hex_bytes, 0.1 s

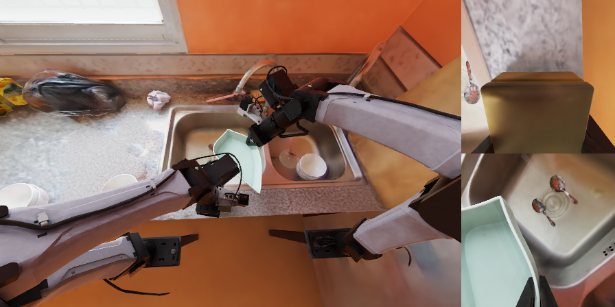R 75 443 262, -46 89 5, 69 32 65, 6. L -42 536 81, 12 99 -3, -13 -1 -99, 64. Camera 741, 2 90 44, 100 -2 0

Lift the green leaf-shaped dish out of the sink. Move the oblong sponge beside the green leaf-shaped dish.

800800800800800800FFF81080580B80F814817C02
